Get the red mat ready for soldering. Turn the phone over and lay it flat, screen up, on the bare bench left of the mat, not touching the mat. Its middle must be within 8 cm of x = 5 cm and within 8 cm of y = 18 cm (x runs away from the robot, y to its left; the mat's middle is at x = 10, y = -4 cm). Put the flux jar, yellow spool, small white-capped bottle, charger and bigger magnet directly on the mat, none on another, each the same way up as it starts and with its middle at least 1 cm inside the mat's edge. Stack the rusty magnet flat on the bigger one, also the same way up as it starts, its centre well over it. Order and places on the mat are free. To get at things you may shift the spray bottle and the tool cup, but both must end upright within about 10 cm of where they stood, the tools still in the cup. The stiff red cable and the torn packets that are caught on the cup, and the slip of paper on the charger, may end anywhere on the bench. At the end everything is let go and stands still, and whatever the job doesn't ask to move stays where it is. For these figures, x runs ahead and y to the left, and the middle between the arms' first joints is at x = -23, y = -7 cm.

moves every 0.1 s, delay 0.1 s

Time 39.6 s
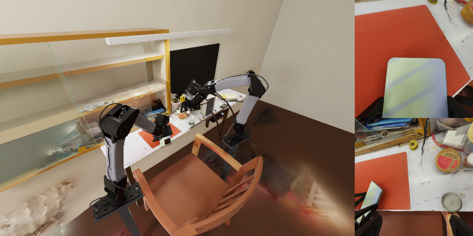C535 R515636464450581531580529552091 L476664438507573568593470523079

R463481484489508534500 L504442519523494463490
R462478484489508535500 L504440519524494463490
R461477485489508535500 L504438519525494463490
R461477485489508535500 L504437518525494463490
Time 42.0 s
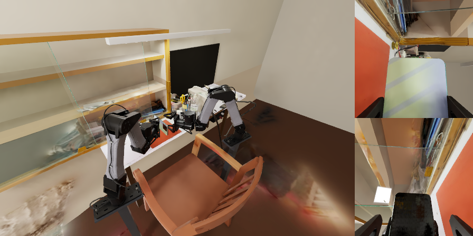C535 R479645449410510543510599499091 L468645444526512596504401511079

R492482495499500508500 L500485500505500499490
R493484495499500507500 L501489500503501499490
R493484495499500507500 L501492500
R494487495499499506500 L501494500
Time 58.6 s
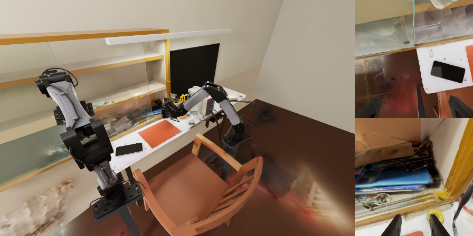C535 R475654488458544580590509542039 L386597385473588538585503553089

R522520515501510493500
R522520515501510493500
R520518513501509493500
R519516510501508493500
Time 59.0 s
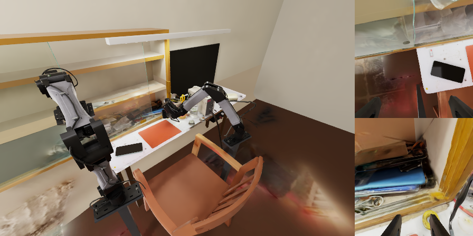C535 R476655491461544581592509539039 L386597385473588538585503553089

R517514508501507493500
R517514508501506493500
R517514507501506493500
R517514507501506493500
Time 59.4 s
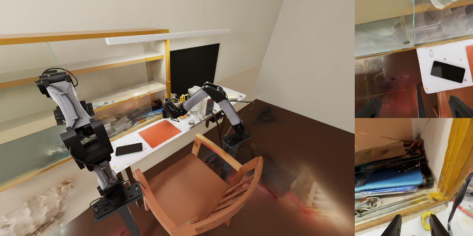C535 R477656491462544582592509537039 L386597385473588538585503553089

R515513506501505493500
R512511504501504494500
R508508502500502496500
R504504500
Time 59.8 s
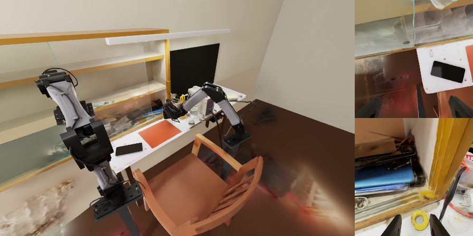C535 R480658493468545584594504533039 L386597385473588538585503553089

R502502500
hold
hold
R500508502500500499500
R500513504
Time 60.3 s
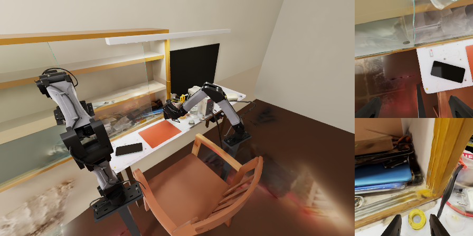C535 R481659493470545584594503533039 L386597385473588538585503553089

R499517505500500498500
R498512504
R495507504500500500500
R493502503
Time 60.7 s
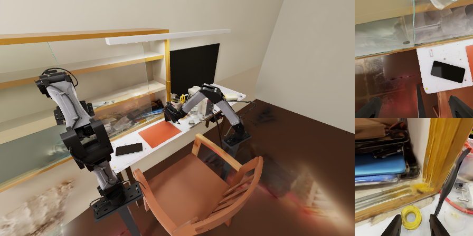C535 R483665494473547584595499532039 L386597385473588538585503553089

R492503504
R492506504
R492506504500500501500
R493509503
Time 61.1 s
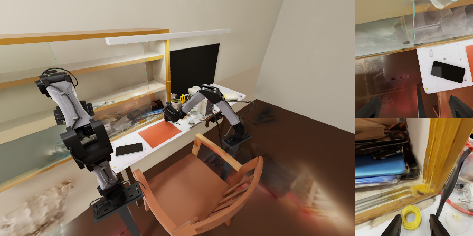C535 R482665495473546584595500531039 L386597385473588538585503553089

R494511503499499498500
R495511502
R496511501498498498500
R497511500498498498500
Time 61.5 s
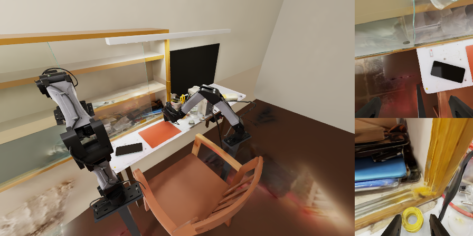C535 R482666496474545585596500529039 L386597385473588538585503553089

R495504499
R494500499
R495500499
R494499499
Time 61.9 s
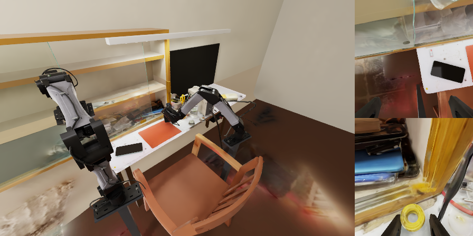C535 R482668496474546585596499530039 L386597385473588538585503553089

R495499500
R495498500
R496497500
R497497500
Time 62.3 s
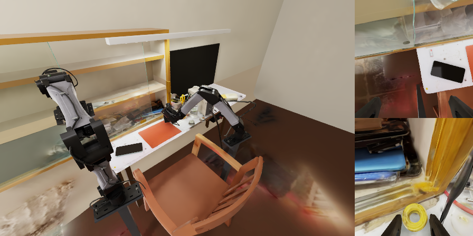C535 R481669496473547584595499531039 L386597385473588538585503553089

R499498500
hold
hold
R500499500500500500481
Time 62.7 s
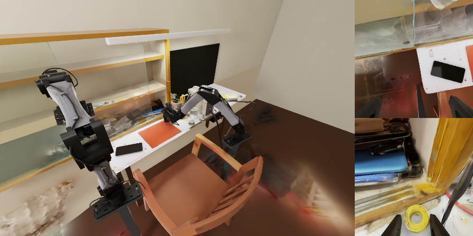C535 R481668496473547584595500531039 L386597385473588538585503553089

R500499500500500500481
R500499500500500500489
R500499500500500500490
R500499500500500500490
R500482500501500503490
R500464500502500506490
R500460498502500507490
R501456496502499508490
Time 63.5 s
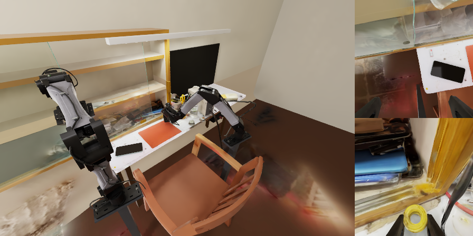C535 R481667496473547584595500531030 L386597385473588538585503553089

R503460492502499507490
R505469489501498505490
R498477478501496503490
R489480466501494502490
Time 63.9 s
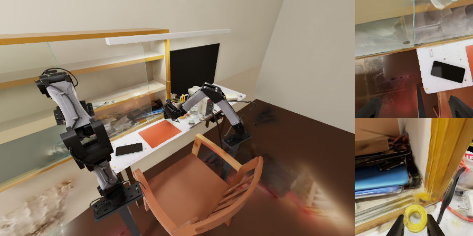C535 R481660495471545584595504531030 L386597385473588538585503553089

R484480461501493502490
R481478458501494502490
R479476461501495503490
R481476468501497504490
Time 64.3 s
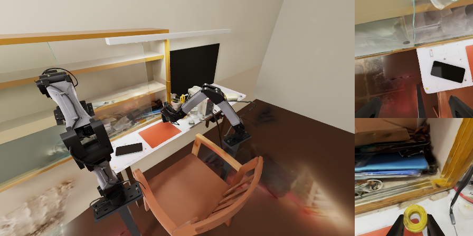C535 R476660484464546581592501540030 L386597385473588538585503553089

R483484466501497503490
R484493464500498501490
R486498467500498501490
R487509469501499500490
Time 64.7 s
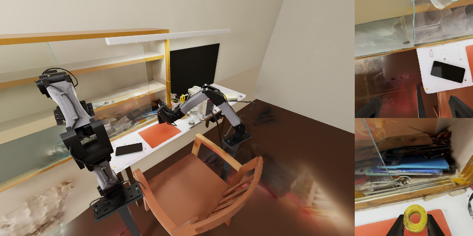C535 R468654473457545578589504546030 L386597385473588538585503553089

R491517474501499499490
R492519479501500499490
R494514483
R497510490501501501490
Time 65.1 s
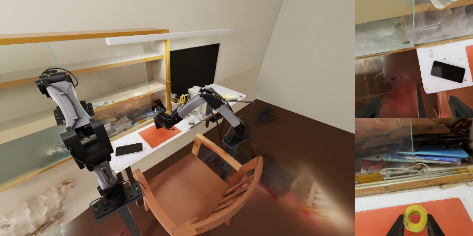C535 R464660465455547576586502550030 L386597385473588538585503553089

R499509495501502501490
R501509498
R501510498501503500490
R500507498501503501490
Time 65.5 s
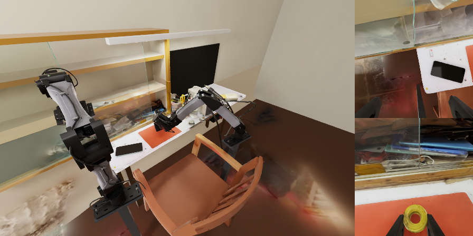C535 R464664463455548576586500551030 L386597385473588538585503553089

R500505498501503502490
R501505498501503501490
R501507498501502501490
R501506498501502501490
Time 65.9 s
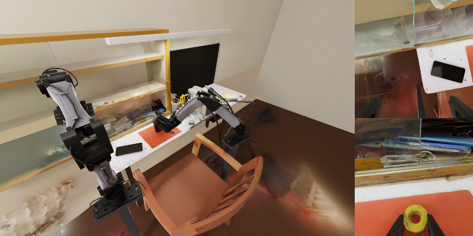C535 R463666463456549576586499551030 L386597385473588538585503553089

R501503498502502501490
R501501498501502502490
R500499498501502502490
R500499498501502502490
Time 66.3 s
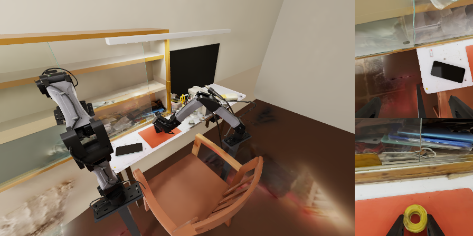C535 R464667463457549576586498551030 L386597385473588538585503553089

R500499498501502502490
R500499498501502502490
R500498498501502502490
R500498499
hold
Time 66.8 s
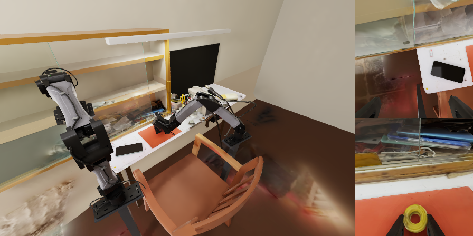C535 R464668463457548577587498550030 L386597385473588538585503553089

hold
hold
hold
R499500500500500501534
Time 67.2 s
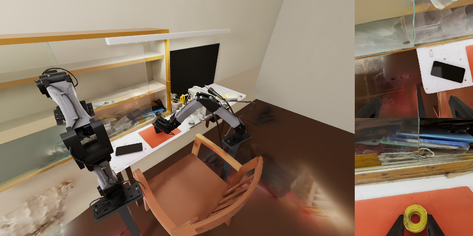C535 R464667463458547577587499549030 L386597385473588538585503553089

R499499500500500501534
R499499500500500501522
hold
hold
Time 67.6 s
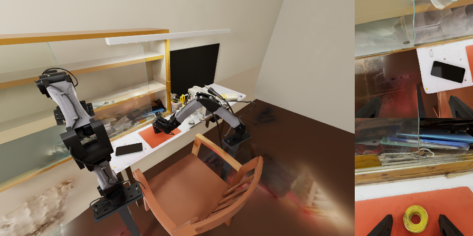C535 R464667463457547577587499549063 L386597385473588538585503553089

hold
R500481500500500503500
R500462500500500507500
R500457499500500507500
R501452499500499508500
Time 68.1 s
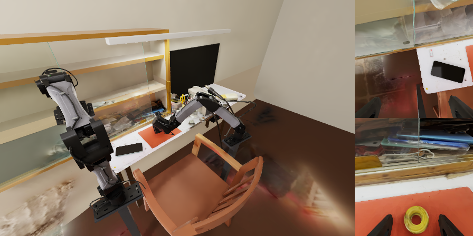C535 R463666463457547577587500549063 L386597385473588538585503553089

R503456497500499507500
R505465496500499505500
R518475505499505503500
R532480514498511501500
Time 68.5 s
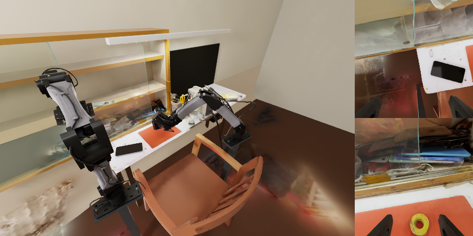C535 R463658462454544577587505549063 L386597385473588538585503553089

R539481520497515500500
R545481526497518499526
R549484531497520499526
R550488531497520498513
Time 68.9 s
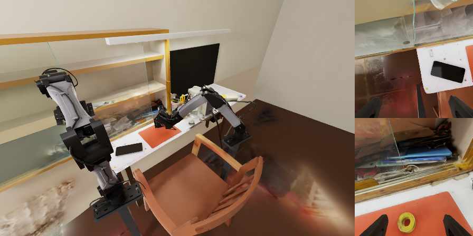C535 R469656465463545581592509538082 L386597385473588538585503553089

R552493531496521497500
R554495530496521496500
R550493526497519496500
R550491528497520497500
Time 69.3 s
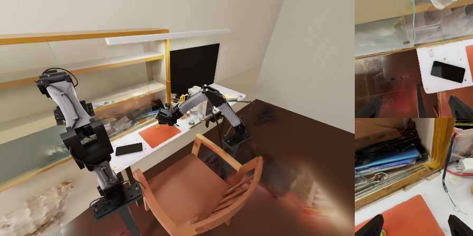C535 R481658474479549585598509518088 L386597385473588538585503553089

R550490528497522498500
R545488525497520498500
R545489526497520498500
R546494523497519496500
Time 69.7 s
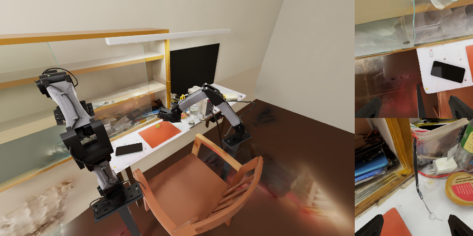C535 R491658482495552585599512498088 L386597385473588538585503553089

R545497521497518494500
R536497515498513494500
R533501512497511493500
R531505510497510491500
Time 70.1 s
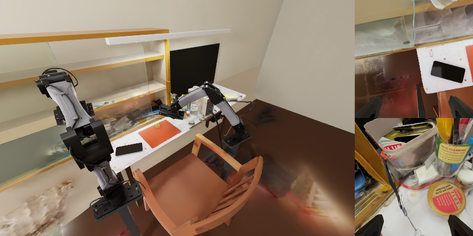C535 R498657488507554584597515482088 L386597385473588538585503553089

R530506509497510491500
R528507510496509491500
R528506508496507491500
R526505506496506491500
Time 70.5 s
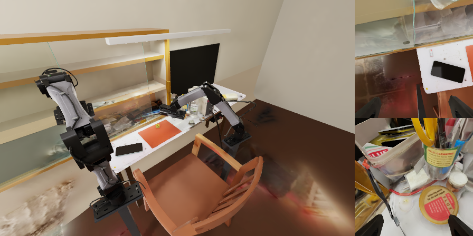C535 R502658491514554583595515474088 L386597385473588538585503553089

R525505505496506491500
R524506504496506491500
R523506504495506491500
R522505502495504491500
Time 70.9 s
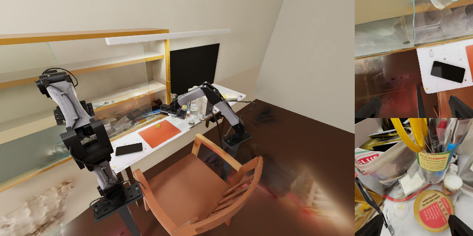C535 R504658493519554582594515469088 L386597385473588538585503553089

R520504500495503491500
R519504499495502491500
R518503498495501491500
R517503498496501491500
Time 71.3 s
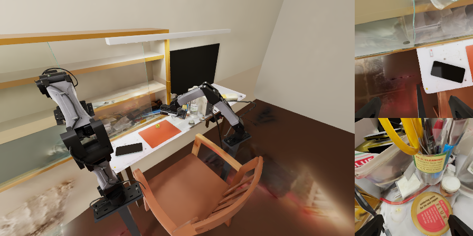C535 R505659493520555581593515467088 L386597385473588538585503553089

R517503498496501491500
R516503499496501491500
R513502499497501493500
R510501499498500495500
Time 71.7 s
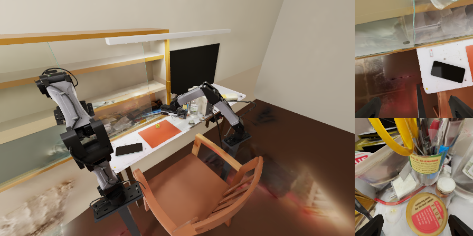C535 R508659493523556580593510466088 L386597385473588538585503553089

R505501498499500497500
R503501498
R502501499
hold
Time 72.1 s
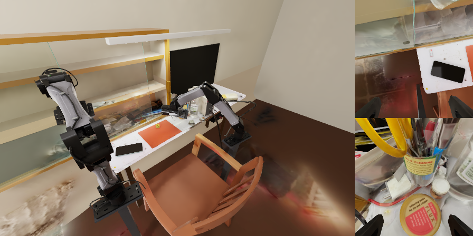C535 R510659493525556579594507465088 L386597385473588538585503553089

hold
R502508501500500498500
R503513502499501497500
R504517503499501496500
R504518504499501496500
R503515504499502497500
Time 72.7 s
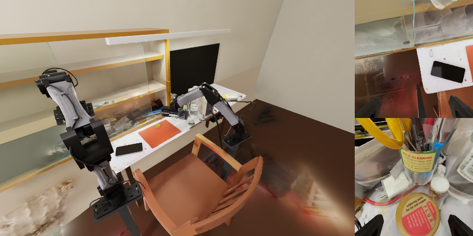C535 R510662493527556578594504465088 L386597385473588538585503553089

R502510503
R501509503
R499508504
R499509505500501499500
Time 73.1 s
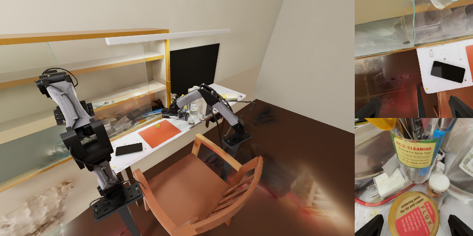C535 R512665494530556578593501464088 L386597385473588538585503553089

R499511505
R498509504
R496503504
R495499503
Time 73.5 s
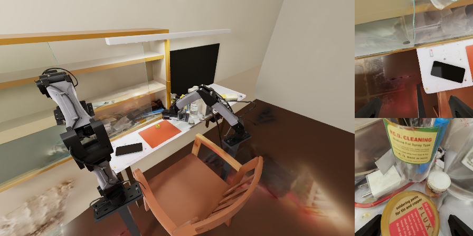C535 R513668494532555577593498463088 L386597385473588538585503553089

R495499503
R495499503
R495499503
R495499503
R496499503
R497500502
R497501501
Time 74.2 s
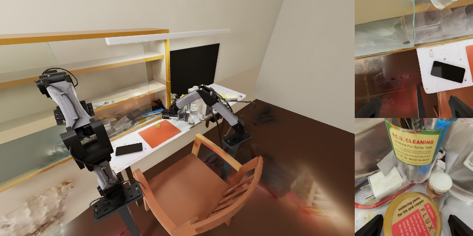C535 R512668495532555577593499463088 L386597385473588538585503553089

R497501501
R498500501
hold
hold
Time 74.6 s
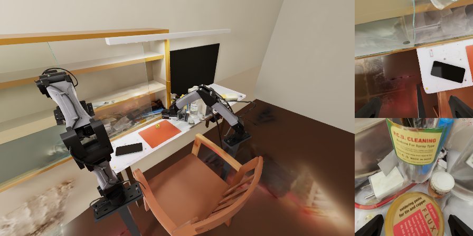C535 R512668495531555577593500463088 L386597385473588538585503553089

hold
hold
R501499500500500500466
R501499500500500500466
